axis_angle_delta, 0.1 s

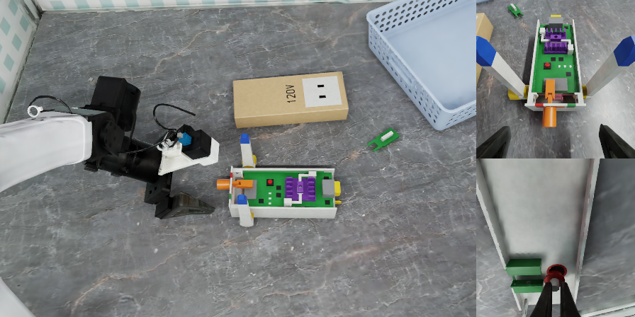R 156 -440 28, -4 -1 -100, -43 -90 2, 8. L 300 132 64, 1 -77 -63, -100 -1 0, 89. Camera -1 5 713, 47 11 -88, 6 -99 -9

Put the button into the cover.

right position: 0.1 -0.4 0.2; rotation: -0.41 0.71 -0.57 0.7; gripper: 0.2
left position: 0.0 0.0 0.0; rotation: -0.74 -0.58 -0.34 0.1; gripper: 9.0
